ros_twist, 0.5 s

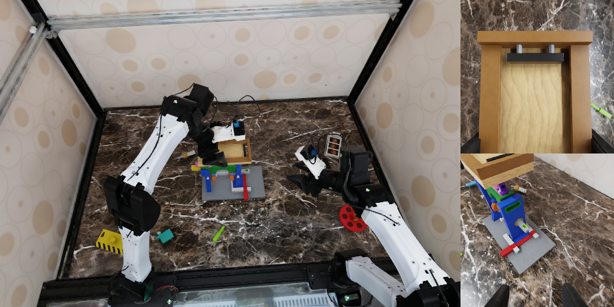R 273 -180 201, 56 64 -52, 75 -66 0, 47. L 343 37 225, -2 -50 -87, -100 0 2, 80. Camera -113 46 927, 54 -4 -84, -7 -100 0

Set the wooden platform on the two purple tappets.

right_twist: {linear: {x: 0.000, y: 0.000, z: 0.000}, angular: {x: 0.00, y: 0.00, z: 0.00}}
right_gripper: {position: 0.047}
left_twist: {linear: {x: -0.001, y: -0.002, z: -0.002}, angular: {x: 0.00, y: 0.01, z: -0.01}}
left_gripper: {position: 0.039}
